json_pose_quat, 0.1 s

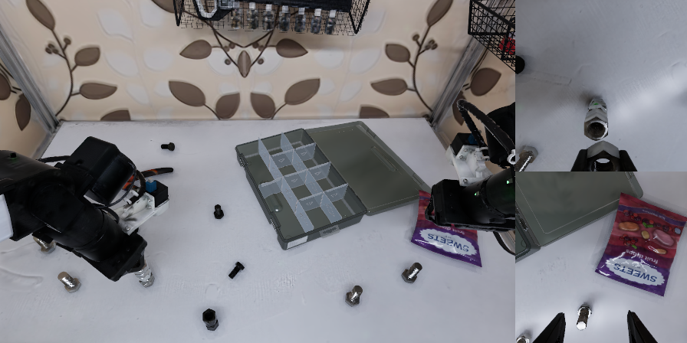R 296 -345 142, 40 -6 -91, -14 -99 0, 50. L 247 186 103, 15 -11 -98, -57 -82 0, 23. Camera 10 -13 571, 68 -2 -74, -3 -100 0
{"right": {"position": [0.296, -0.345, 0.142], "rotation": [0.015, 0.976, -0.068, 0.207], "gripper": 0.050}, "left": {"position": [0.247, 0.186, 0.103], "rotation": [0.027, 0.951, -0.296, 0.090], "gripper": 0.023}}

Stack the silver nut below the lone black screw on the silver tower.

{"right": {"rotation": [0.014, 0.976, -0.068, 0.206], "gripper": 0.049}, "left": {"position": [0.250, 0.185, 0.104], "rotation": [0.034, 0.949, -0.296, 0.106], "gripper": 0.011}}
